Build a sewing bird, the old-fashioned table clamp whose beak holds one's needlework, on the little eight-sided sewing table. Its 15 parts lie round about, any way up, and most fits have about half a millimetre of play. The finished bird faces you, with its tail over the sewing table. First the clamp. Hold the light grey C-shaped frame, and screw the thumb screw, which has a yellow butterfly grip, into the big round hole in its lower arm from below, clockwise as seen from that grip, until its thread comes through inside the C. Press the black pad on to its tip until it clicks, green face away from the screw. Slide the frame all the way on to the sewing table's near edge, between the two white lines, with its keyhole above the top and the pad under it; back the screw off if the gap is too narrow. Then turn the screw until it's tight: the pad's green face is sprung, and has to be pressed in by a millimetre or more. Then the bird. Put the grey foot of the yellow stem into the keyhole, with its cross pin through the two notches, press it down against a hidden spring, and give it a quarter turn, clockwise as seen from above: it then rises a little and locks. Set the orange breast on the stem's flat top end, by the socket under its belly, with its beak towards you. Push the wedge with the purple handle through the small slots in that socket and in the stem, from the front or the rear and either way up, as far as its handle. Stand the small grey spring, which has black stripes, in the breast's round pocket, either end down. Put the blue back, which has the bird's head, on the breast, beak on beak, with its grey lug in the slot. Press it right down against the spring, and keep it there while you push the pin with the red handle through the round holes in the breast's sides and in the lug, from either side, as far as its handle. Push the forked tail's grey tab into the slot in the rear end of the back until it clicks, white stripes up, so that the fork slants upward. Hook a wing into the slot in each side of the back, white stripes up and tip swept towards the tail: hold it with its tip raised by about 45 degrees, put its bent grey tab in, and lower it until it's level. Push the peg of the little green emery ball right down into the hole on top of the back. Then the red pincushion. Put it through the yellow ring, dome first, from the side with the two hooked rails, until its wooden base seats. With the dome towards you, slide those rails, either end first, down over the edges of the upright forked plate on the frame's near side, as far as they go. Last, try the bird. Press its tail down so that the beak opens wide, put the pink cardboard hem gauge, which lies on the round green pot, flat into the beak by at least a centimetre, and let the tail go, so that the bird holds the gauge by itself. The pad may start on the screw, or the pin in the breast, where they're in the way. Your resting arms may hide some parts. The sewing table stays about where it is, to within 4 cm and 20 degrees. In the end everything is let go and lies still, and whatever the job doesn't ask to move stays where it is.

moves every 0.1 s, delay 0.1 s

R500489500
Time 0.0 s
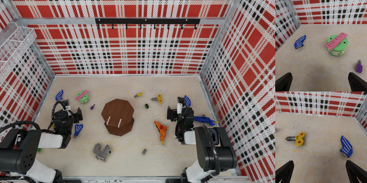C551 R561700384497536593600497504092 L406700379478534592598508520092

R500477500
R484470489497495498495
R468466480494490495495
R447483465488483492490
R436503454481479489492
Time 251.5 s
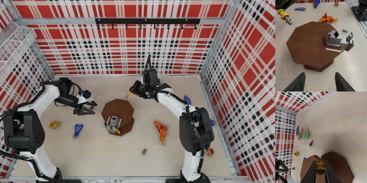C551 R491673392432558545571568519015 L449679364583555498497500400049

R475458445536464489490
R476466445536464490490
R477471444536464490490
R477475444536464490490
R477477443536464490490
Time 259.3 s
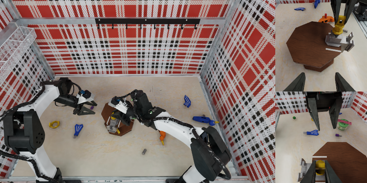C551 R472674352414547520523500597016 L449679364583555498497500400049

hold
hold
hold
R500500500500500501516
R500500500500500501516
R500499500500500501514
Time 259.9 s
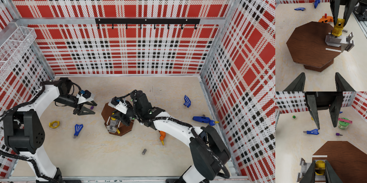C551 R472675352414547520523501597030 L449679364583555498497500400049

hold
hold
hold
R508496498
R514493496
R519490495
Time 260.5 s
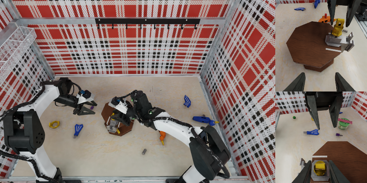C551 R473675353414547520523502597031 L449679364583555498497500400049

R515488493
R513487492
R511491492
R513494493
R512494493
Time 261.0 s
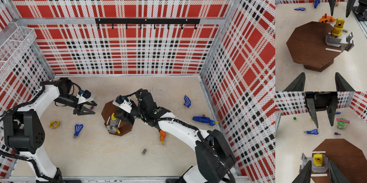C551 R477672352413546520524502597031 L449679364583555498497500400049

R512494492
R512493492
R511494493
R509495494
R506497494
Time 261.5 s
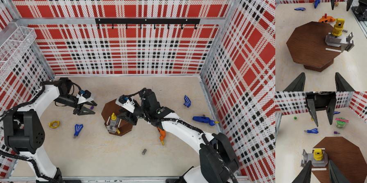C551 R480670352413546520524502597031 L449679364583555498497500400049

R504498494
R504497494
R504497495
R504497495
R504496495
R504496495
R504496495
R504496495
R504496495
R503497496
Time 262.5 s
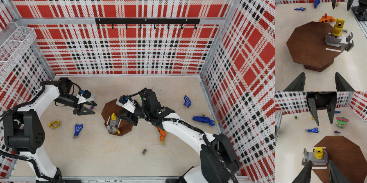C551 R481670351413546520523502597031 L449679364583555498497500400049

R502499497
R502500497
R502499497
R502499497
R502499498
R502499498
R502499498
R502499498
R502499498
R502499498
R502499498
R502498498
R501498499
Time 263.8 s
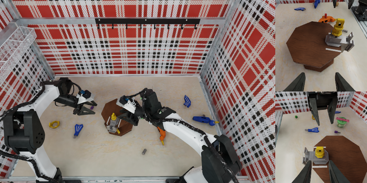C551 R481670350414546520523502597031 L449679364583555498497500400049

hold
hold
hold
R500503496502505502500 L505494498498494503500
R500506492504510504500 L509489495495487506500
R500507491506516507500 L516480492492475511490
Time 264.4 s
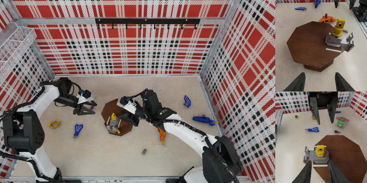C551 R483672348414547522525501597031 L449678363582557500502498400049

R496502494508520509500 L522473491489467516490
R496497499510523512500 L524473494486460518491
R497494503511525513500 L522477500484454519500
R498492504511525514500 L518487503481450520500
R499489506511526515500 L515490506482448521500
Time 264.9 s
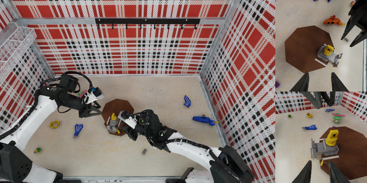C551 R482680340418540540543496590031 L461666354564575517539488409037

R500487507510525515500 L513491506484446521500
R501485507510524515500 L510496503485446522500
R502484507509522514500 L509506501483445523500
R503487506508521514500 L508512499483446524500
R504491505507520512500 L503517500486452522500
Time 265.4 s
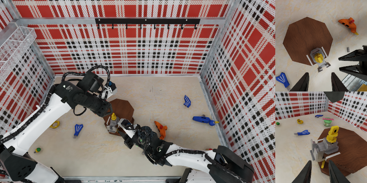C551 R481681337424527560560493580031 L473661350531591526582488444037

R504495504506519511500 L499520501490458519500
R504494503506519511500 L492522504494470514500
R505494503506518512500 L491520507498481510500
R505495502505518512500 L493513508501489507500
R506495501505519513500 L496511508502494505500
